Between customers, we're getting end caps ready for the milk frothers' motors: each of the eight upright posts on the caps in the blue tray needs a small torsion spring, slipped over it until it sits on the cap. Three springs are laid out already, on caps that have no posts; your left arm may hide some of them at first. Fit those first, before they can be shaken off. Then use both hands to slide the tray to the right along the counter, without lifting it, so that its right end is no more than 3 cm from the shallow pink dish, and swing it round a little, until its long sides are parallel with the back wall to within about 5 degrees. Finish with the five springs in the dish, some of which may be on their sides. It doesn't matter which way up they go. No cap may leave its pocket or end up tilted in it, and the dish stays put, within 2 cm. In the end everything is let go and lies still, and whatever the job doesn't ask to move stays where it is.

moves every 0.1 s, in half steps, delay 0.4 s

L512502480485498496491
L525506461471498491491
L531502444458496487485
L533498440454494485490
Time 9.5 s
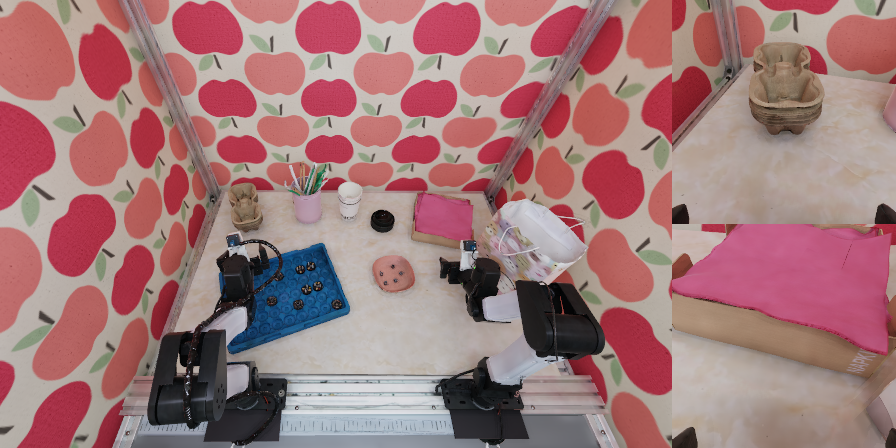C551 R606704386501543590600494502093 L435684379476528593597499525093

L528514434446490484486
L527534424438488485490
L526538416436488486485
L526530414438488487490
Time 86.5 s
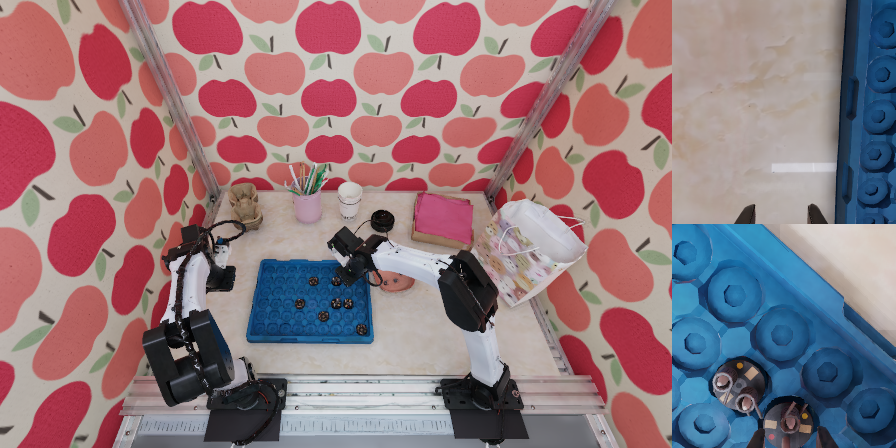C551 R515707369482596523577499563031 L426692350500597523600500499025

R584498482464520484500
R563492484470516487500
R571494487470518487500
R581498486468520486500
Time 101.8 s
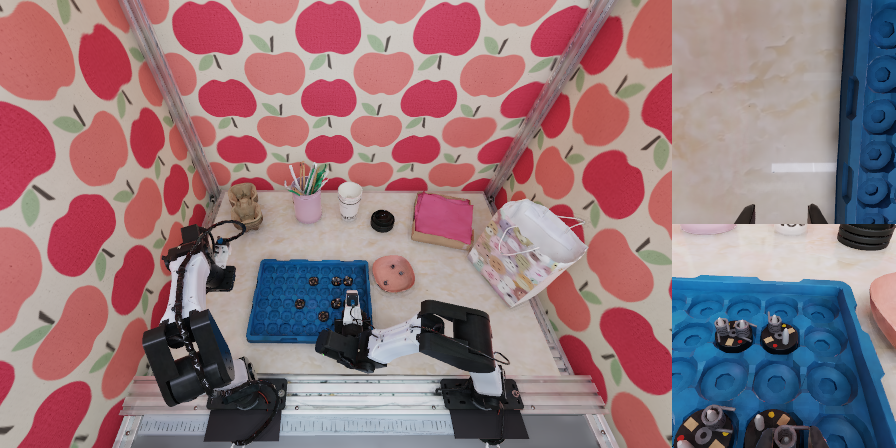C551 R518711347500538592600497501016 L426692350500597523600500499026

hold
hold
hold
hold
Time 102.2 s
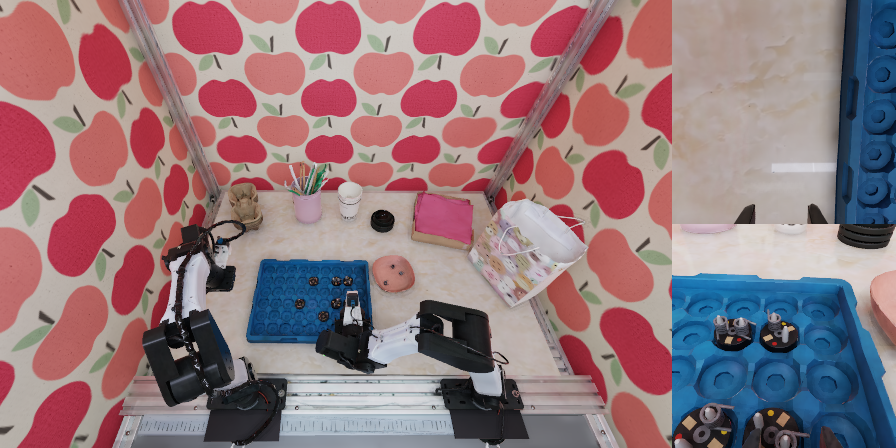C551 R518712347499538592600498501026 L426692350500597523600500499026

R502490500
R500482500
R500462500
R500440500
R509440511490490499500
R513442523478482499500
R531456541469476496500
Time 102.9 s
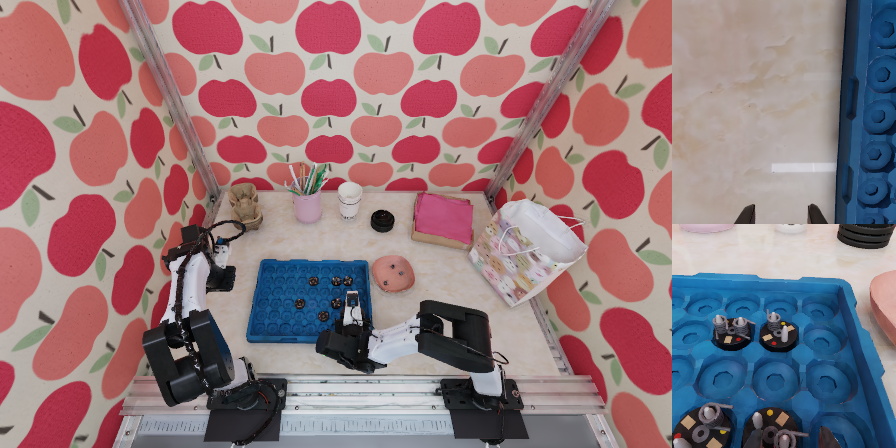C551 R518712347500539592600497501026 L426692350500597523600500499026

R542472547463470490500
R542486547460464489500
R538488546459460491500
R531490543459456491500
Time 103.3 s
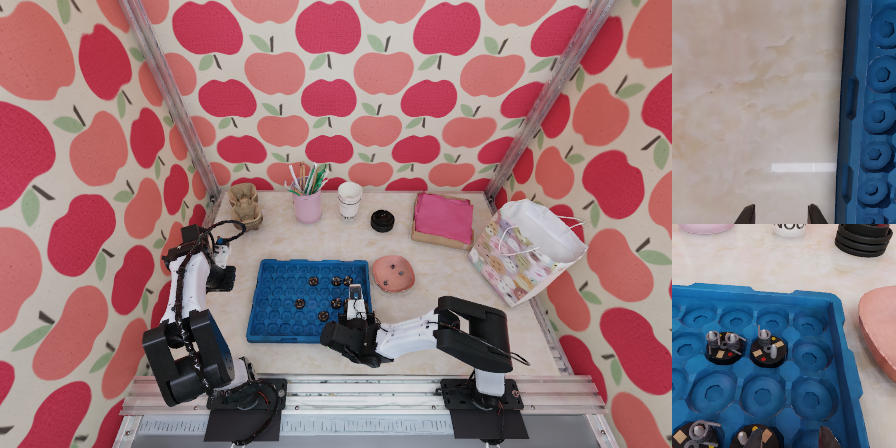C551 R522706350498544590600495504026 L426692350500597523600500499026

R533492538459454491500
R534498534456452489500
R530496535457452491500
R525486539459452495500
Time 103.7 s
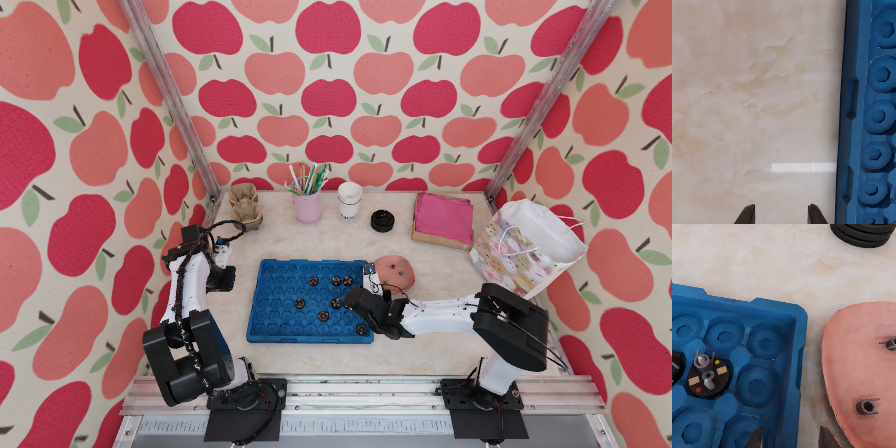C551 R534704362493563577598491516026 L426692350500597523600500499026

R521478542461452497500
R523482538461452497500
R521492528463454494500
R513500510467460494500
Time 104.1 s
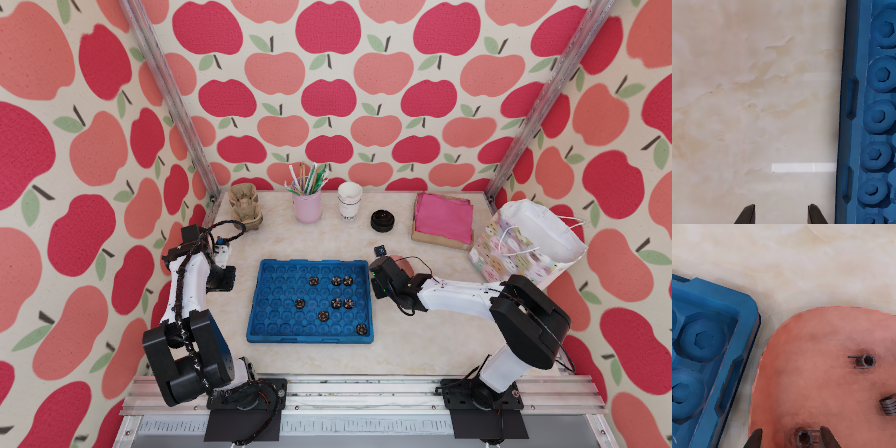C551 R544707369490578562595489530026 L426692350500597523600500499026

R506510499469464496500
R500512496471468497500
R498514500474472499500
R500510502478476501500
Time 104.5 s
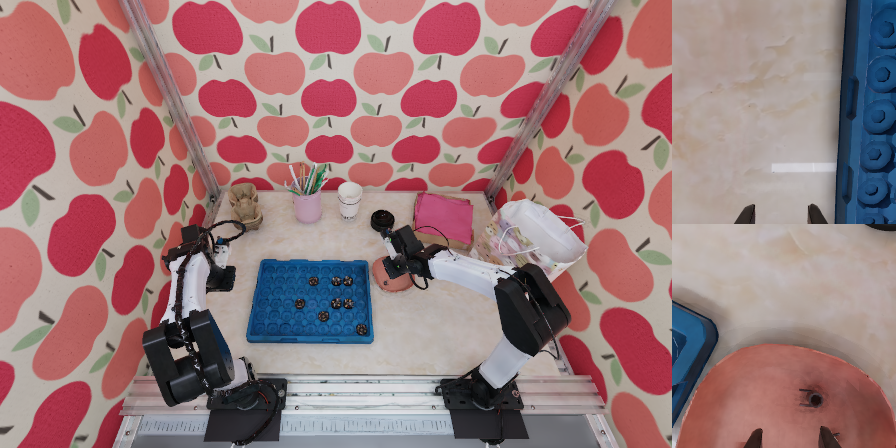C551 R551705379484588546589493545026 L426692350500597523600500499026

R496500497486482502500
R491498495493486505500
R487498495497490506500
R488502499499492506500
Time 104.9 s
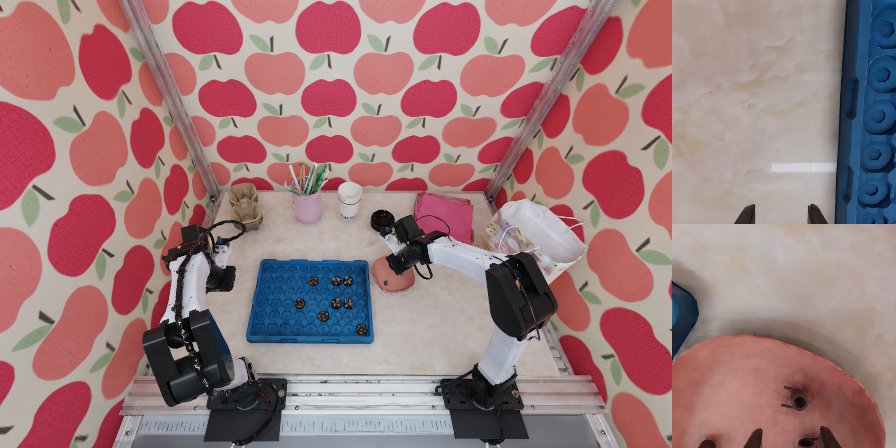C551 R554709381484594531583496556026 L426692350500597523600500499026

R490508501499494506500
R492510503499496506500
R492508501499496506500
R490504499499496506500
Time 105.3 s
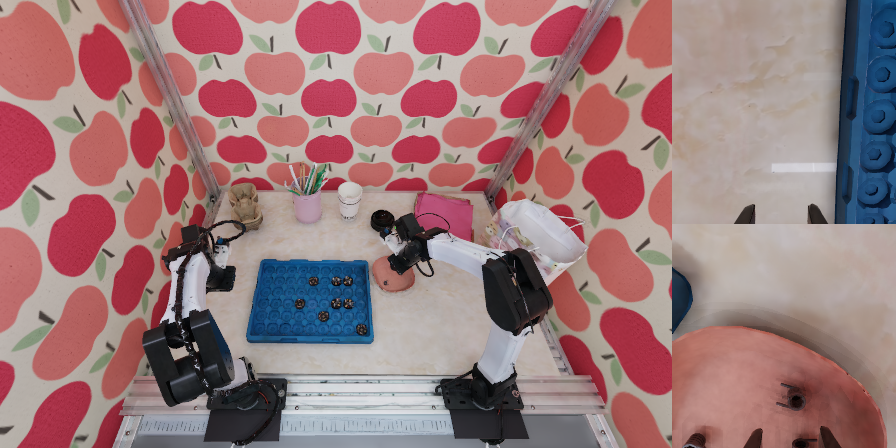C551 R555710380484595526580497560026 L426692350500597523600500499026

R488500499499496506500
R488498499499496506500
R488498499499496506500
R488498499499496508500
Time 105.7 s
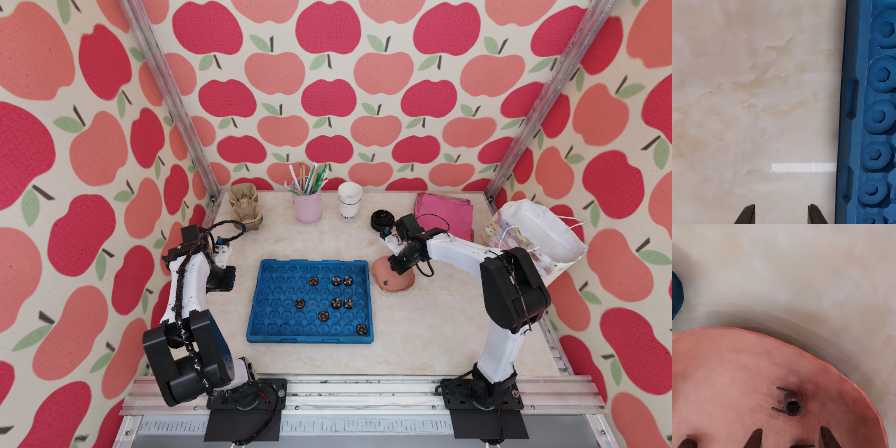C551 R556712381484595526580497560026 L426692350500597523600500499026

R490496499501498506500
R492496501
R496498500
hold
hold
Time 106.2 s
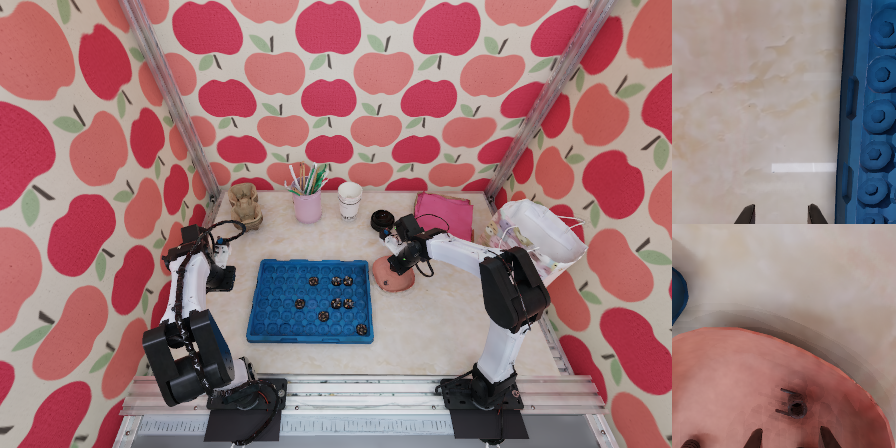C551 R555712381482595525579499561026 L426692350500597523600500499026

hold
hold
R500508502
R501516506
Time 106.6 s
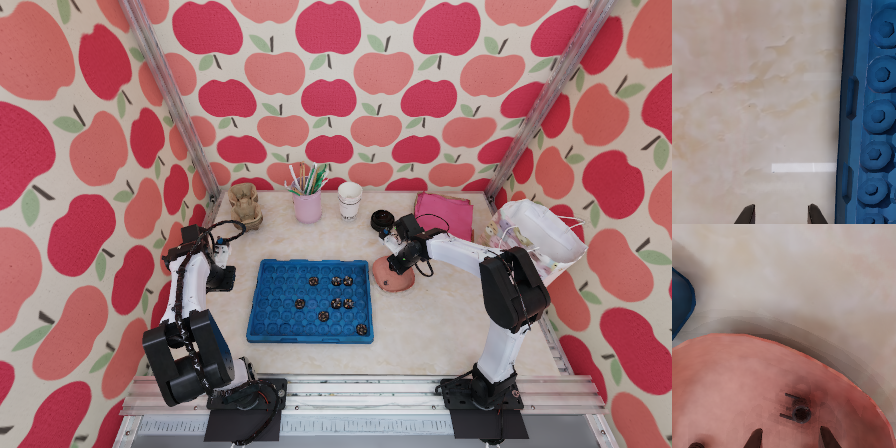C551 R554712381481595525579500561026 L426692350500597523600500499026

R501524508
R503534506
R502530502
R502522502
R501510506
R501506506
R502506504
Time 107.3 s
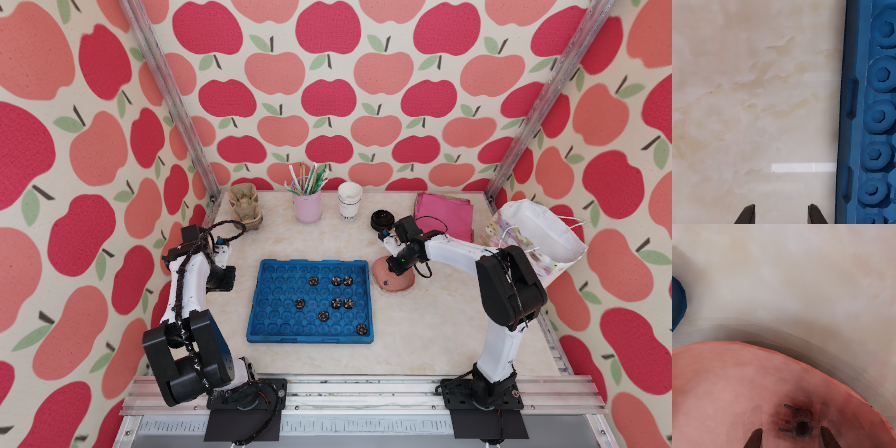C551 R554715381481595525579500561026 L426692350500597523600500499026

R502506502
R504506502
R504506500
R504506500498500500483
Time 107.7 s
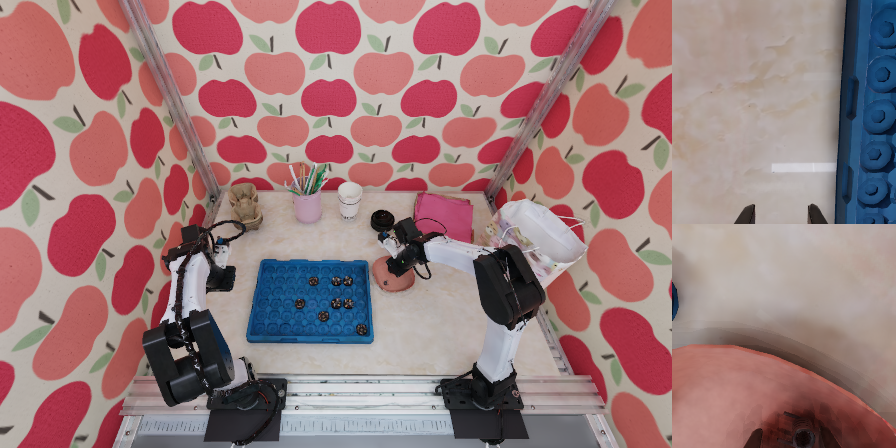C551 R554716382481595526579499561026 L426692350500597523600500499026

R504506500498500500483
R504506500498500498491
R504504500500500498493
R504504500500500498493
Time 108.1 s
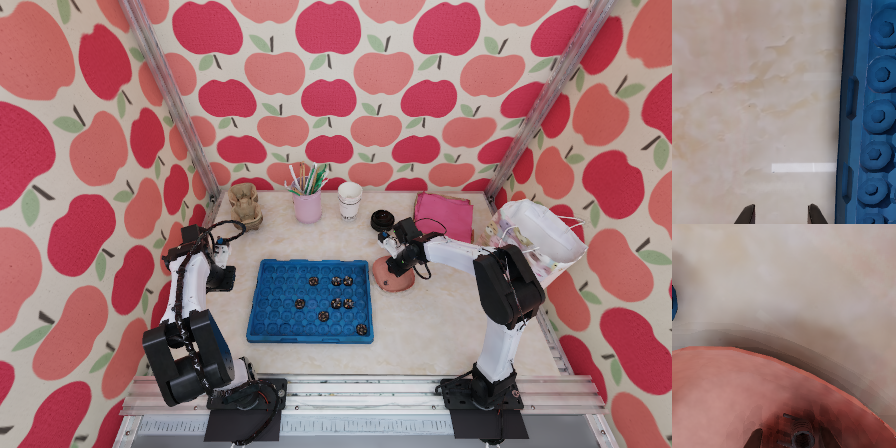C551 R554716382480595526579500561022 L426692350500597523600500499026

R504504500500500498493
R504496500
R504486500
R502448500
R502410500
R482408486500490500490
R463416476504478502490
R444430452504472502490
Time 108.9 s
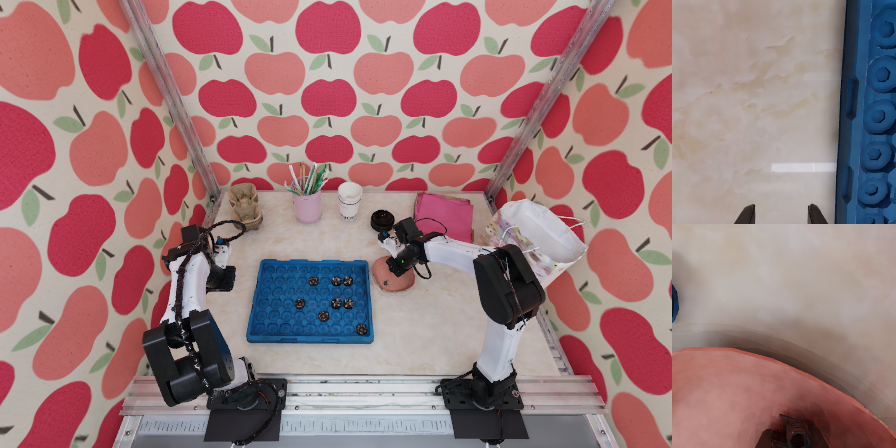C551 R554716382480595525579500561017 L426692350500597523600500499026

R426438440504468503490
R421436443507470505490
R421436445509472507490
R423438447509474509490
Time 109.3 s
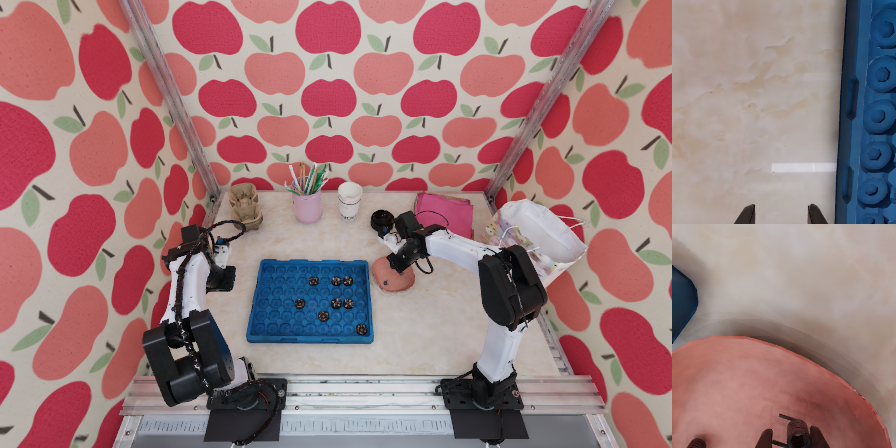C551 R553711379482596521576500565017 L426692350500597523600500499026

R427440450507476509490
R425446449507476509490
R423450447507476509490
R424450451507476509490
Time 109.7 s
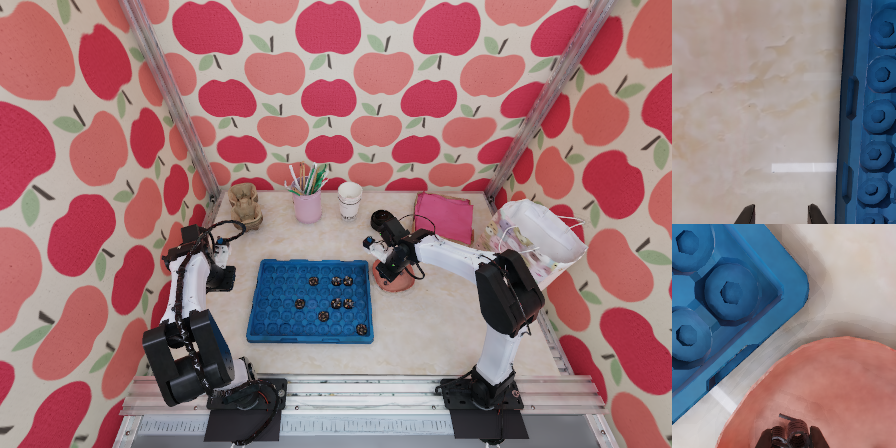C551 R541709370479596517564500576017 L426692350500597523600500499026

R421454449507476511490
R424456453507478511490
R428462456505478509490
R442464471505484509490
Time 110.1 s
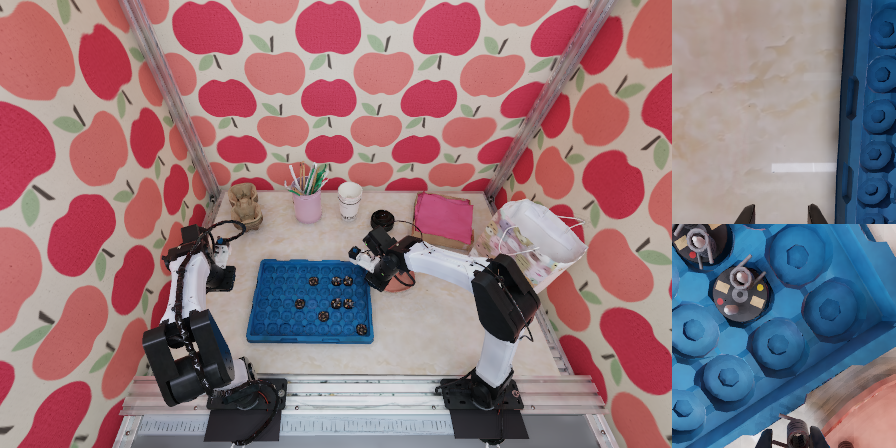C551 R533709362478596514555500583017 L426692350500597523600500499026

R447468478505484509490
R455478477503482508490
R455480477503480506490
R455478477503480508490
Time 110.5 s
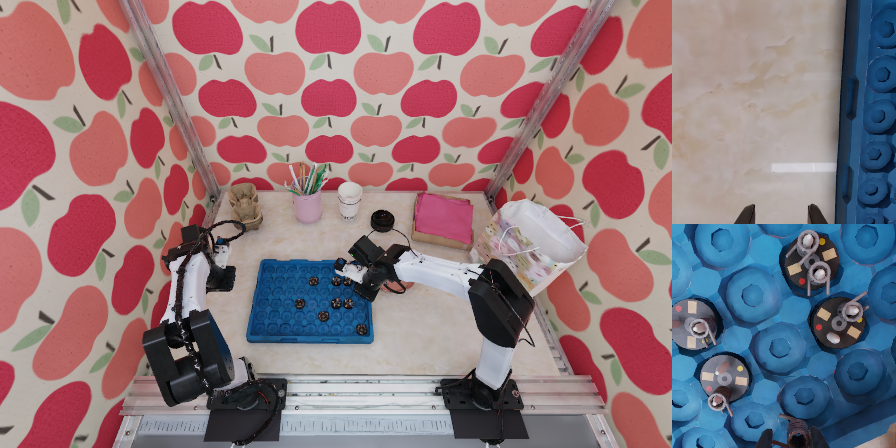C551 R523707354475596513545500589017 L426692350500597523600500499026

R462474484501486510490
R470478487501490510490
R473484491501494508490
R473490491503496508490
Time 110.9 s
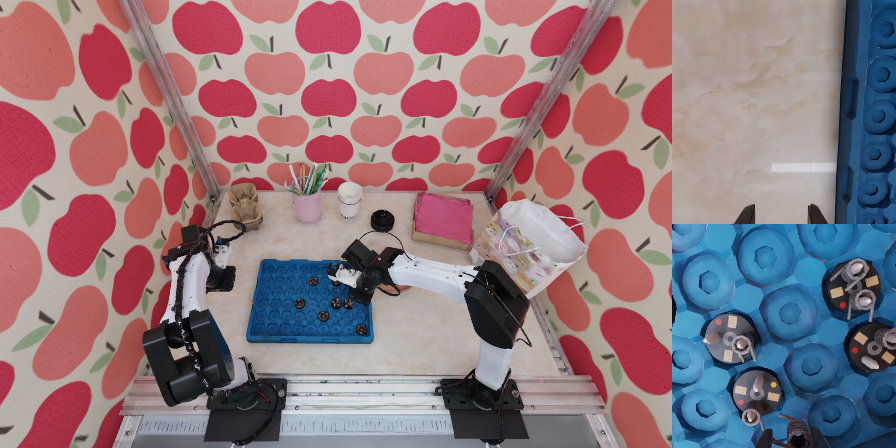C551 R519708351474596511538499592017 L426692350500597523600500499026

R475494491501496508490
R475494491503496508490
R481492492501498508490
R485492490501498506490
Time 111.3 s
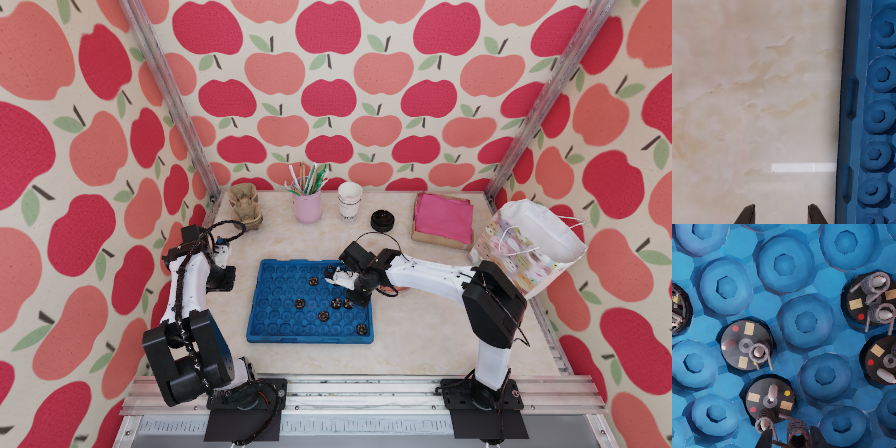C551 R518708350474596510535500594017 L426692350500597523600500499026

R487490490501498506490
R487490490501498506490
R487488490
R487486490
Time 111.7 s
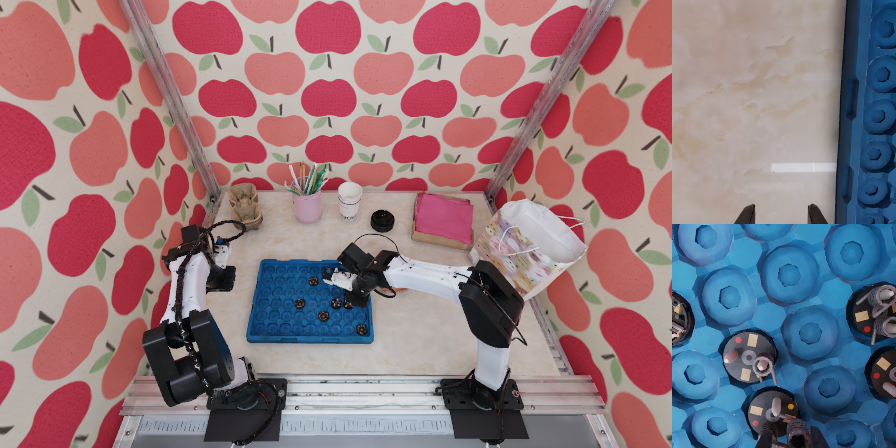C551 R516709350473596511534499594017 L426692350500597523600500499026

R487486492
R491486493
R494488497
R496488500
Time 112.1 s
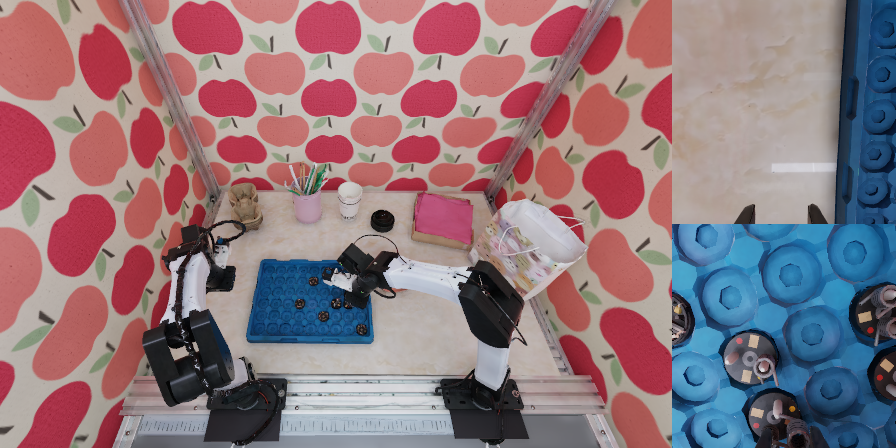C551 R516710350472595511534499594017 L426692350500597523600500499026

R498488500
R498488500
R498490500
R498490502
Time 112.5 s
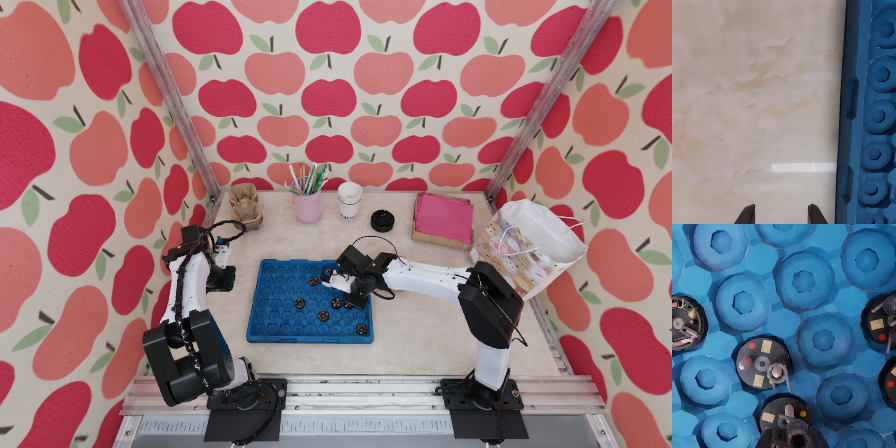C551 R515709349471595510533500594017 L426692350500597523600500499026

R500492500
R500494500
hold
hold
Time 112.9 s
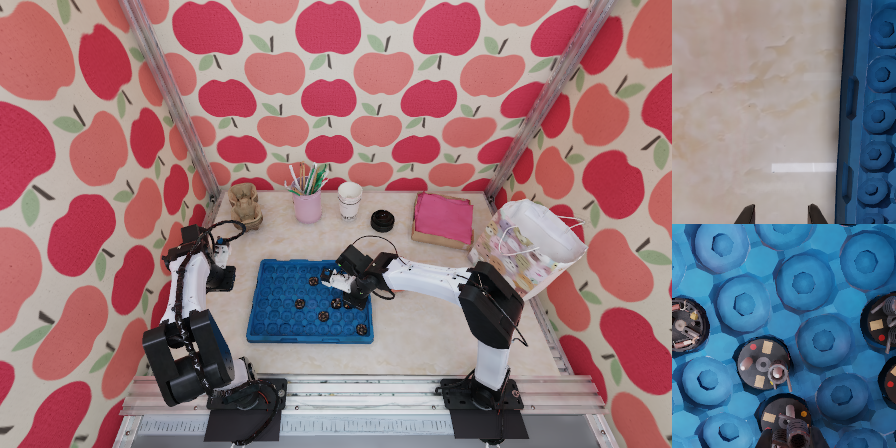C551 R514709349471595511534500594017 L426692350500597523600500499026

hold
hold
R498504496
R495506495
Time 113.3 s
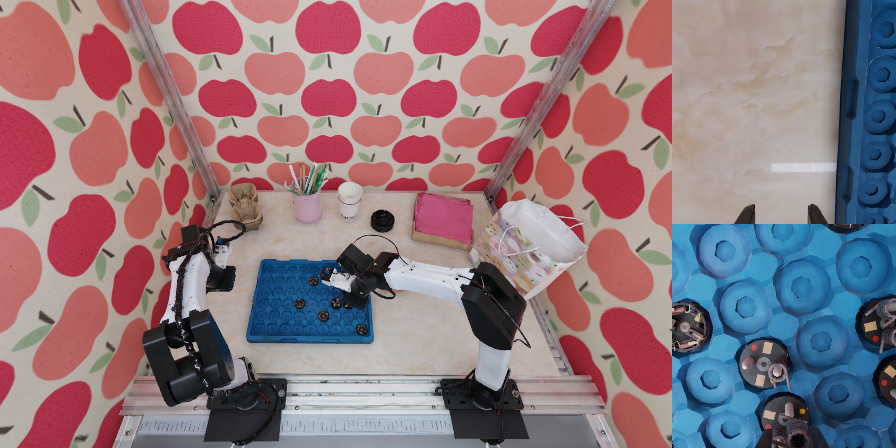C551 R514708349470595511534500594017 L426692350500597523600500499026

R495506493
R497508494
R500510498
R500510502
R500510502
R500510502
R502512502
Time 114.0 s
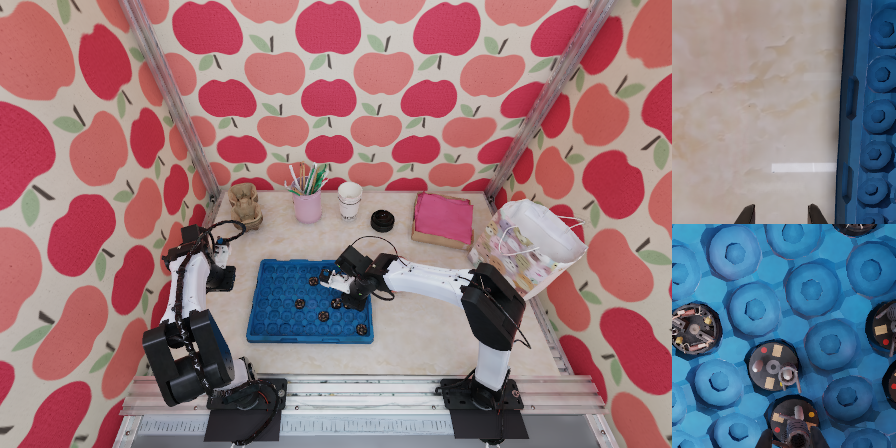C551 R513708348470595511533500594017 L426692350500597523600500499026

R502514502
R500512502
R500512502
R500510504
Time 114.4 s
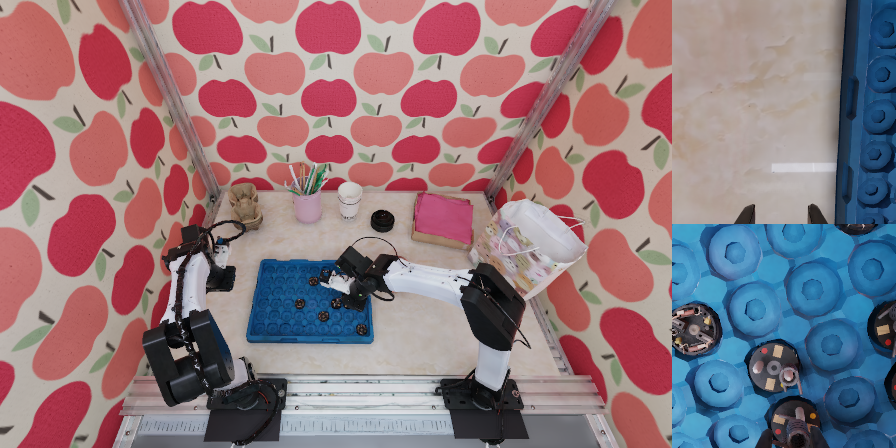C551 R513708348469595511533500594017 L426692350500597523600500499026

R502510502
R502510502
R502510502
R502510502
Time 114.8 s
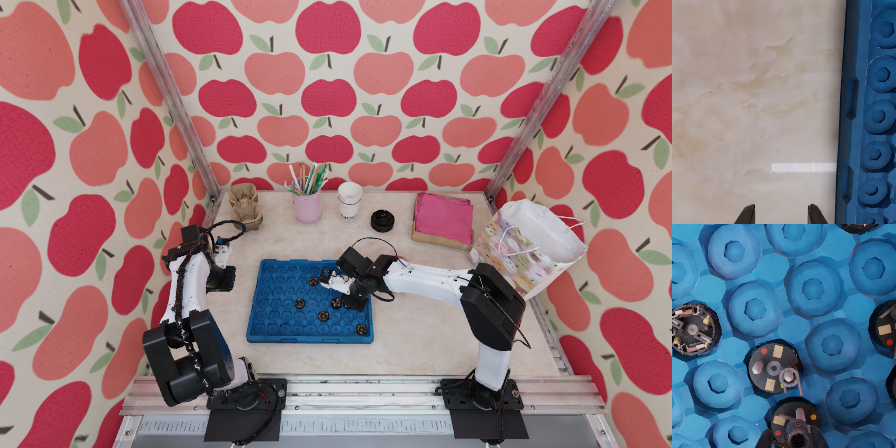C551 R513709348469594511533500594017 L426692350500597523600500499026

R502510502
R502510502
R502510502
R502508502
R502508502
R502508502
R502508502
R502504502
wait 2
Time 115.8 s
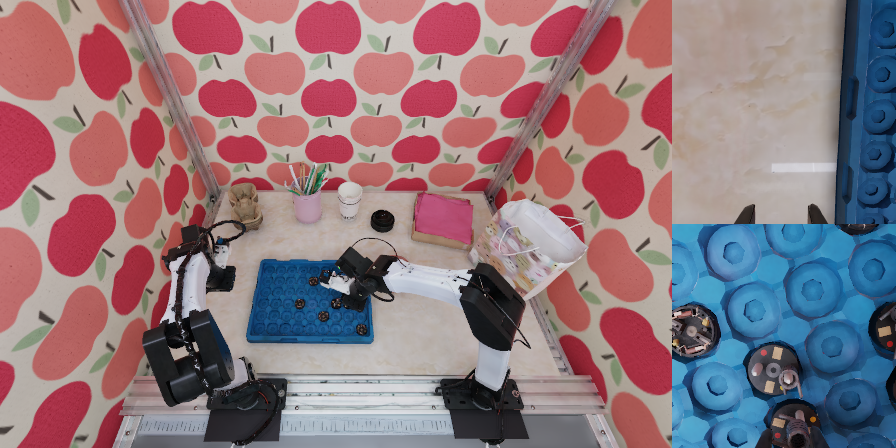C551 R513709348469595511533500594017 L426692350500597523600500499026

hold
R500502500
R500506500
R500510500
R500512500
R500514500
R500514500
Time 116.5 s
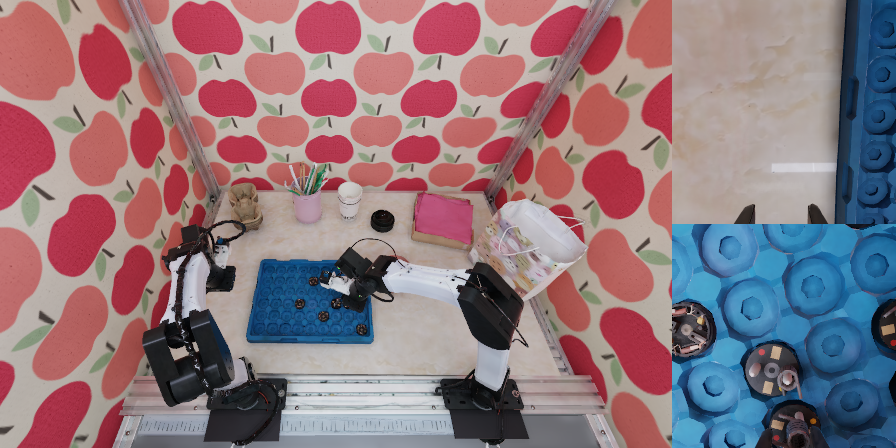C551 R513710348470595511533500594017 L426692350500597523600500499026

R500512500
R500512498
R500508500500500500514
R500506500500500500509
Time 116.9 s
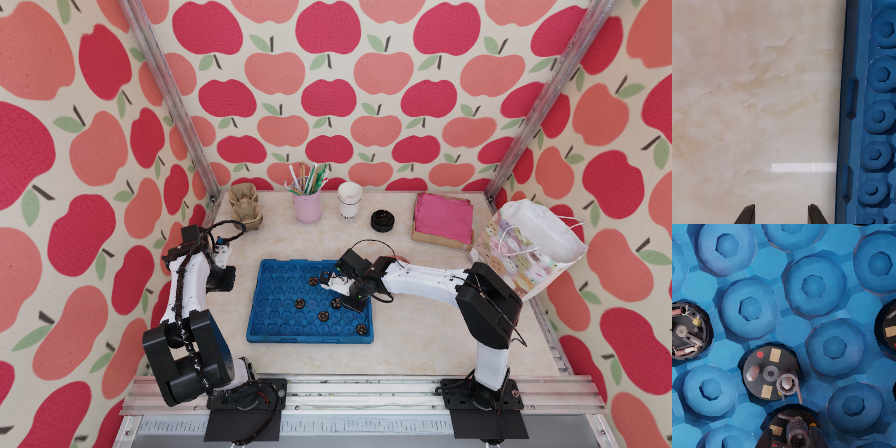C551 R513712348470595511533500594017 L426692350500597523600500499026

R500504500498500500506
R500504498
R502504498
hold
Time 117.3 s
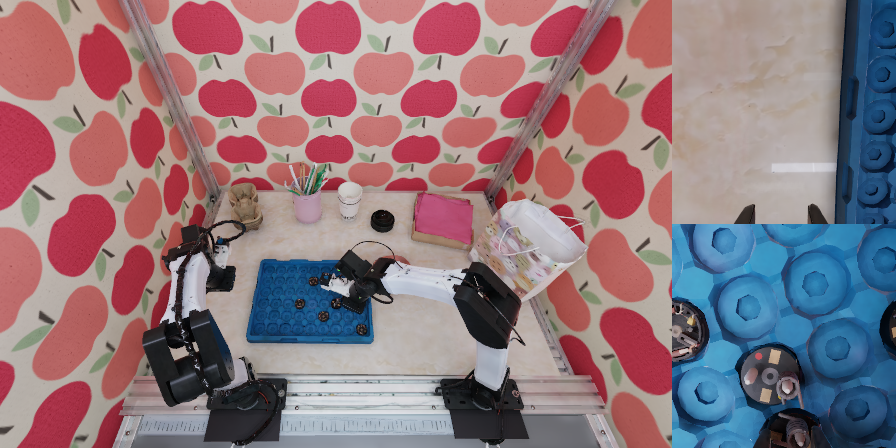C551 R513713348470595511533499594027 L426692350500597523600500499026

hold
R500492498
R500484498
R500456498
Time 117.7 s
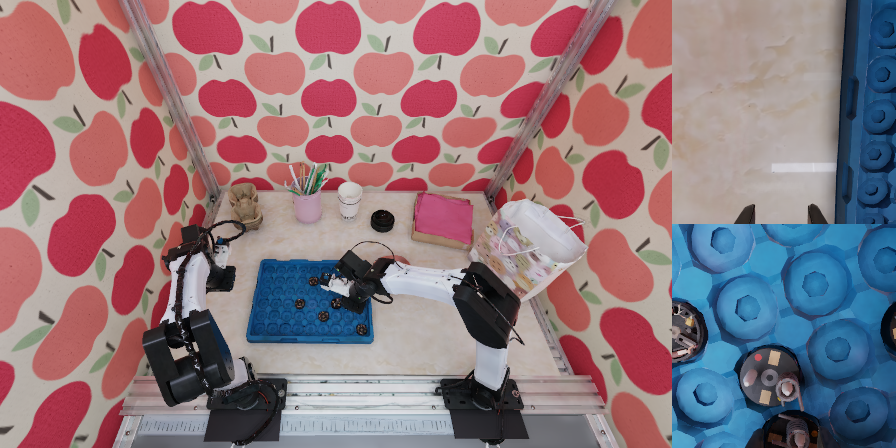C551 R513713348470595511533500594025 L426692350500597523600500499026

R500430498
R509428507500484502500
R522436515502470504500
R552448526502456504500
R569452538502450504500
R550452526503458506500
R547454522503454508500
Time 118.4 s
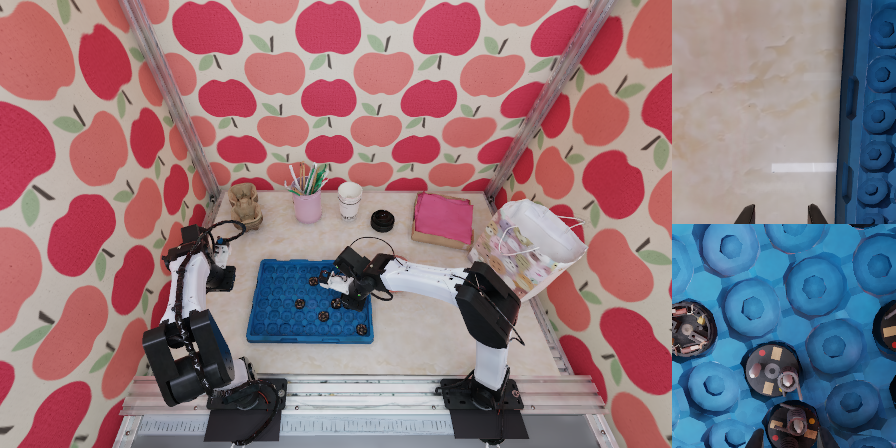C551 R514710348471595509531500595025 L426692350500597523600500499026

R549456524503450508500
R534456514503458510500
R545464525503456508500
R553474524503452508500
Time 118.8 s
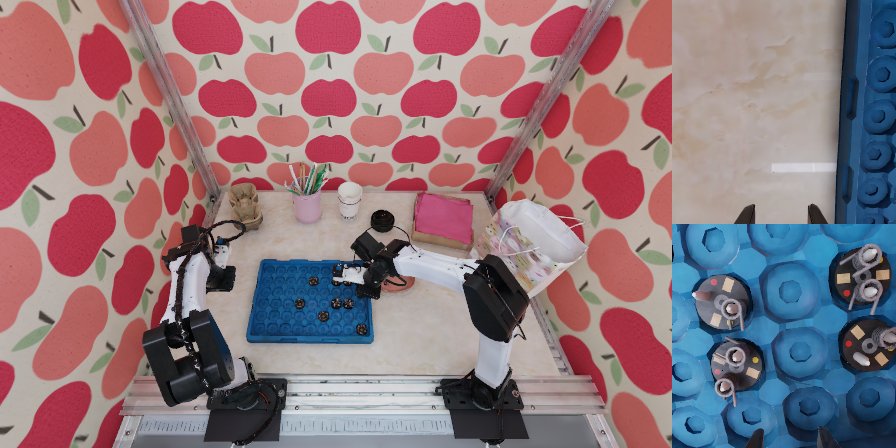C551 R526709355472596502514502599025 L426692350500597523600500499026

R538476516501458506500
R547482519500458504500
R546488515498456502500
R544490511496458502500
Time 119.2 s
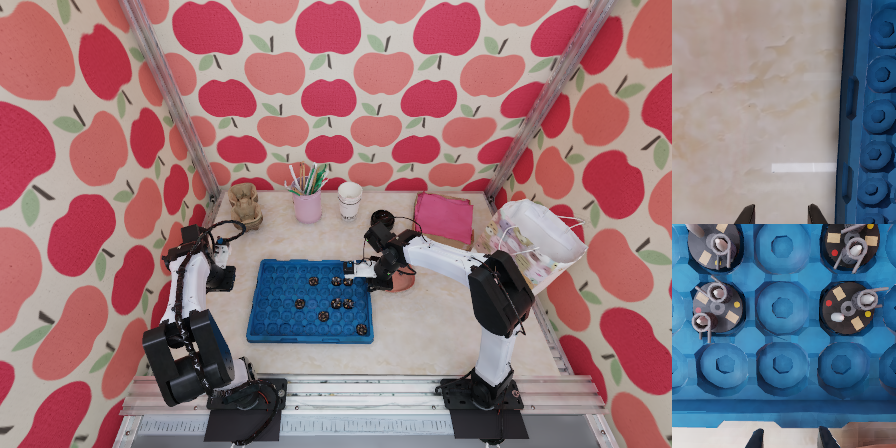C551 R532707359470595498498502600025 L426692350500597523600500499026

R539500507494460503500
R530506500494462503500
R522510495494464503500
R517506494494468503500
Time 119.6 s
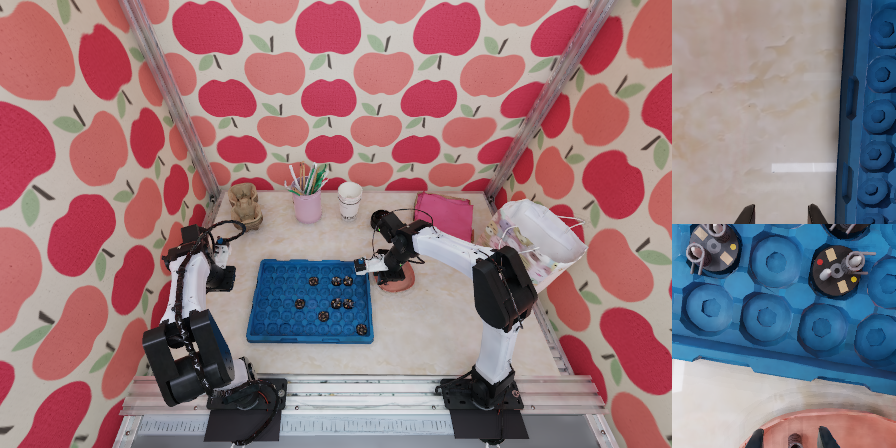C551 R540706365470595494479499598025 L426692350500597523600500499026

R513498492494476503500
R509496493494484503500
R505500489494490503500
R505504489492494503500
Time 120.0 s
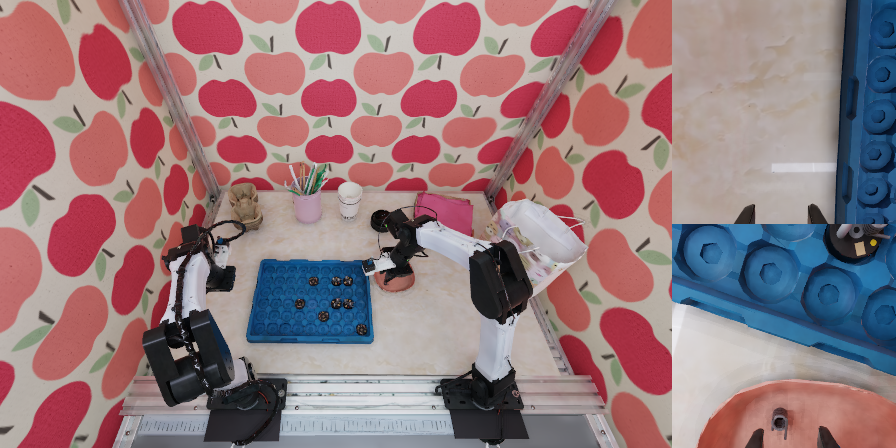C551 R544708368471595490466499594025 L426692350500597523600500499026

R507508489492496503500
R507512491492496503500
R507508489492498503500
R504506485492498501500
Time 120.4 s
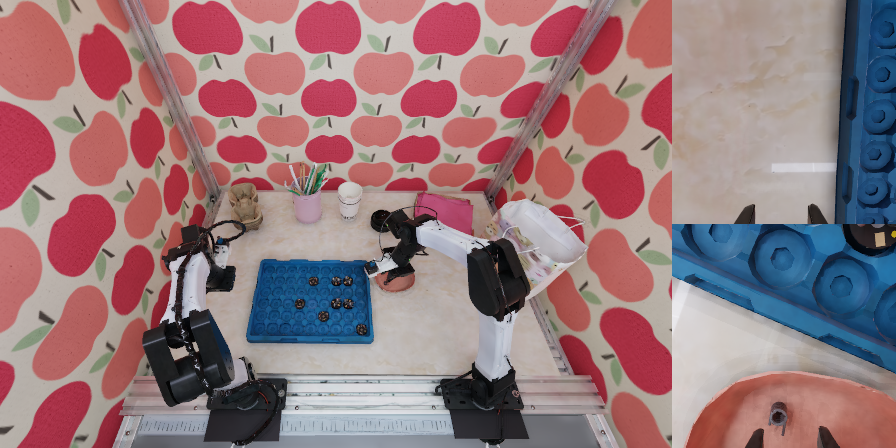C551 R546710368471595488460499592025 L426692350500597523600500499026

R504504483492498501500
R504502483492498501500
R506502483492498501500
R506502483492498501500
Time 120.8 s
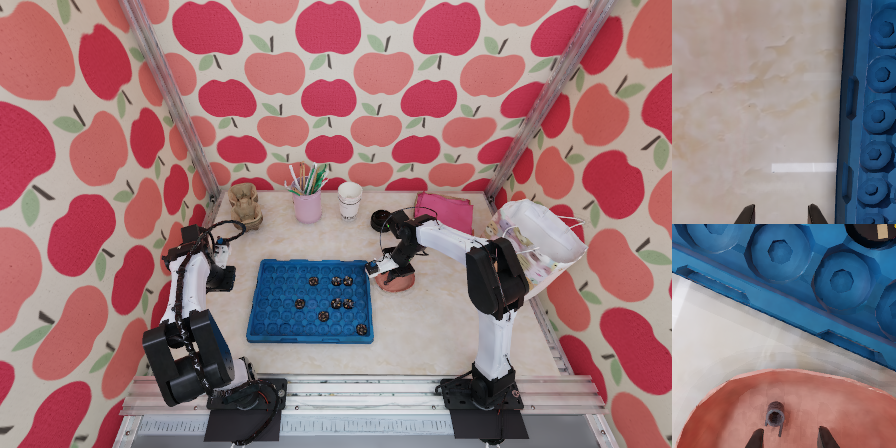C551 R546711369471595488459499591025 L426692350500597523600500499026

R504500485492498501500
R505498487494498501500
R503498490
R501500494
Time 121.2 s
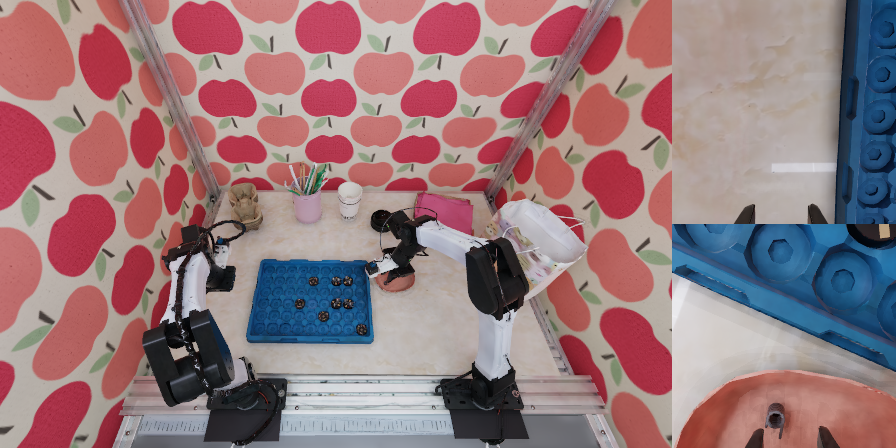C551 R546711368470595488459499591025 L426692350500597523600500499026

hold
hold
hold
hold
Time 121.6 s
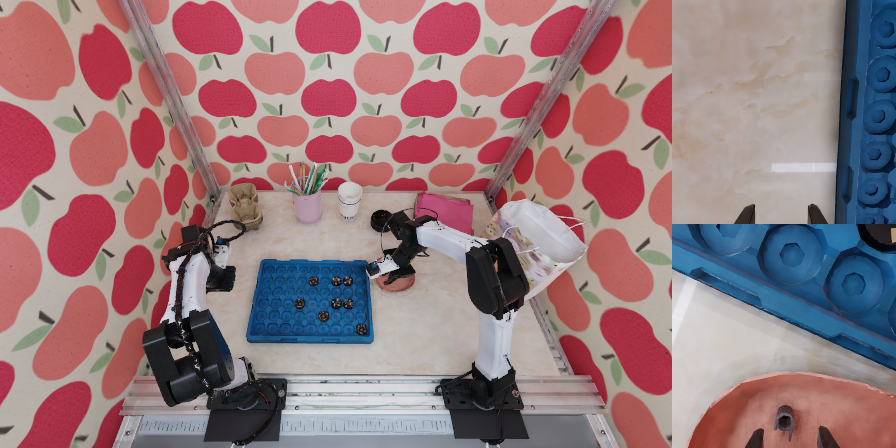C551 R546711367470594486459501591025 L426692350500597523600500499026

hold
R504508502500500500494
R508518501500500500494
R506526499
R504532502
R497526506
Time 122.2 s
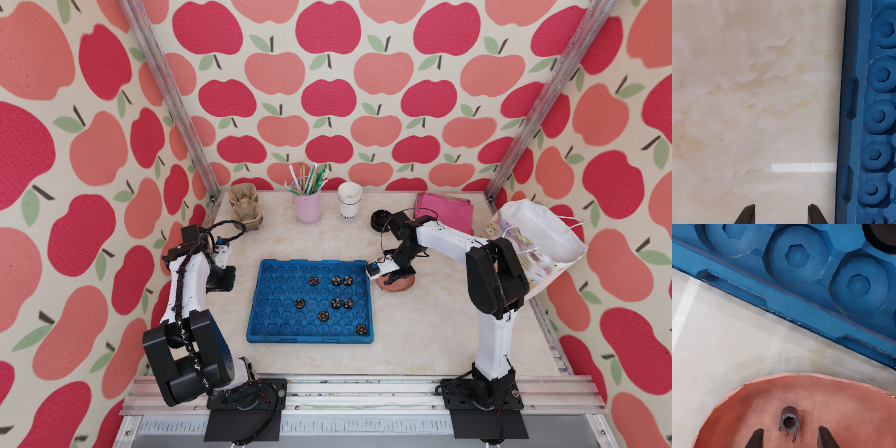C551 R546711367470594485458501591024 L426692350500597523600500499026

R497520508
R497516504
R497508504
R497502506
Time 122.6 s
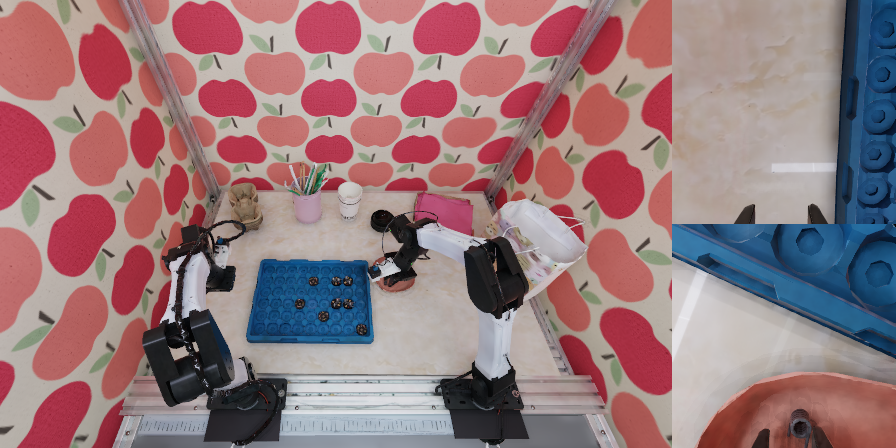C551 R548714366471594484459503591019 L426692350500597523600500499026

R497502506
R497502506
R497502506
R497502504504500500488
